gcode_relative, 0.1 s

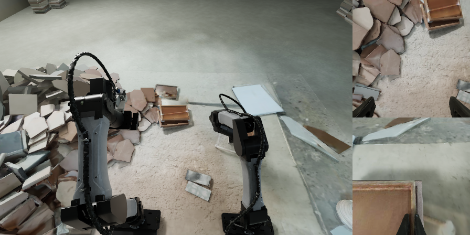R 397 -293 68, 2 -87 -50, -100 0 -4, 9. L 276 268 318, 46 -3 -89, -1 -100 3, 93. Camera -101 43 824, 64 4 -77, 4 -100 -2

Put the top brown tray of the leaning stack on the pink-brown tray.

T1 G91 G1 X-1.7 Y-1.6 Z4.3 A0.0 B0.0 C0.0 S0.0
